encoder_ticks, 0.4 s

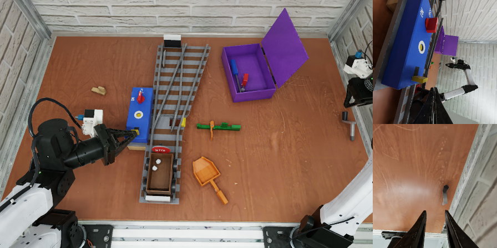R joints -26 121 110 -80 0 -35, 365 -485 110, -1 0 -100, 13 -99 0, 35. L joints -6 57 15 16 48 -69, 250 153 128, 52 -80 -30, 18 -25 95, 0. Camera -6 6 716, 44 0 -90, 1 -100 0
1749,3421,3305,1143,2043,1655,35,1981,2697,2214,2228,2592,1260,0

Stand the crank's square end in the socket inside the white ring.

1739,3525,3409,1088,2099,1681,35,1981,2697,2214,2228,2592,1260,0
